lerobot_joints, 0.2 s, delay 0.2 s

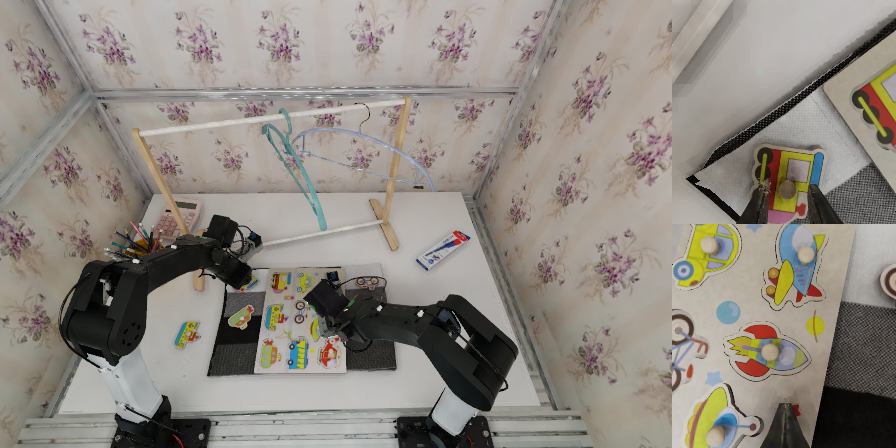R joints 49 95 48 -20 17 34, 264 -74 33, 48 10 -87, 20 -98 0, 0. L joints -15 106 68 -33 7 20, 382 184 40, 28 -19 -94, -58 -81 -1, 29. Camera -134 -65 875, 65 -1 -76, -1 -100 1
{"right_j1.pos": 49.3, "right_j2.pos": 94.8, "right_j3.pos": 48.1, "right_j4.pos": -19.9, "right_j5.pos": 17.3, "right_j6.pos": 34.4, "right_grip.pos": 0, "left_j1.pos": -15.1, "left_j2.pos": 106.1, "left_j3.pos": 67.9, "left_j4.pos": -33.1, "left_j5.pos": 7.0, "left_j6.pos": 20.2, "left_grip.pos": 31}

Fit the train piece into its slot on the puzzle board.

{"right_j1.pos": 49.5, "right_j2.pos": 96.3, "right_j3.pos": 45.9, "right_j4.pos": -16.5, "right_j5.pos": 17.3, "right_j6.pos": 34.7, "right_grip.pos": 0, "left_j1.pos": -14.8, "left_j2.pos": 108.8, "left_j3.pos": 68.5, "left_j4.pos": -33.3, "left_j5.pos": 7.4, "left_j6.pos": 20.4, "left_grip.pos": 32}
